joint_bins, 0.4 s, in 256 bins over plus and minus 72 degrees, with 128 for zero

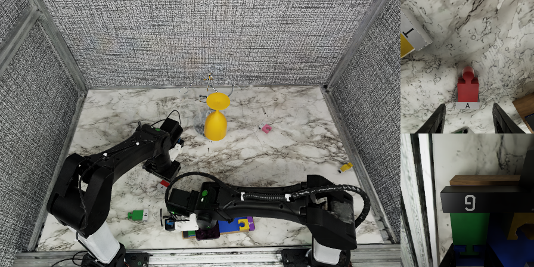R joints 73 108 76 -56 -1 -21, 97 32 53, -1 3 -100, 100 8 -1, 30. L joints -27 100 67 -56 1 2, 271 163 56, 0 -1 -100, -49 -87 1, 54. Camera -92 49 844, 57 -1 -82, -2 -100 0

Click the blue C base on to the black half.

128 128 128 128 128 128 0 128 132 122 136 128 130 147
